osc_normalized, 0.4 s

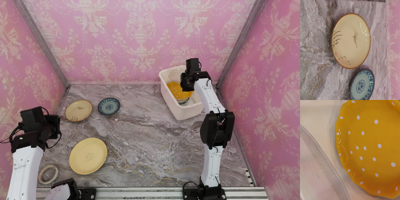R 557 -250 204, 62 6 -78, -78 -5 -63, 5. L 277 393 229, 69 22 -68, 71 -8 70, 29. Camera -109 -46 883, 62 0 -78, 0 -100 0

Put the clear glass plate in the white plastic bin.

[0.020, -0.002, -0.245, 0.003, -0.016, -0.008, 1.00, 0.000, 0.000, 0.000, 0.000, 0.000, 0.000, 0.36]
